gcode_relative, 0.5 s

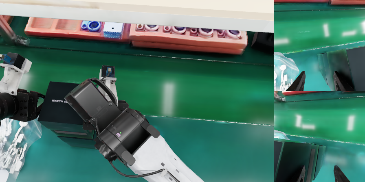R 293 69 247, 54 29 -79, 16 -96 -25, 52. L 296 243 267, 56 -21 -80, -17 -97 14, 51. Camera 85 -41 769, 45 4 -89, 9 -100 0

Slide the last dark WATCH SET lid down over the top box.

T1 G91 G1 X-0.3 Y0.2 Z-6.8 A-1.0 B1.0 C0.0 S52.3
T2 G91 G1 X3.0 Y1.1 Z-13.2 A-0.8 B0.8 C0.1 S51.1
